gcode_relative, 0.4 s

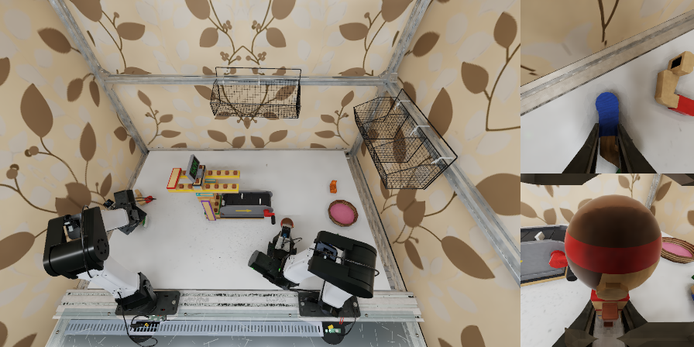R 230 -169 57, 92 -23 -32, -24 -97 0, 31. L 302 480 25, 33 48 -81, 87 -49 6, 26. Camera -112 -76 867, 63 1 -78, 1 -100 0

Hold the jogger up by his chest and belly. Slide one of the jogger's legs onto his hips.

T1 G91 G1 X0.0 Y0.0 Z0.0 A0.0 B0.0 C0.0 S6.1
T2 G91 G1 X0.0 Y0.0 Z0.0 A0.0 B0.0 C0.0 S1.8
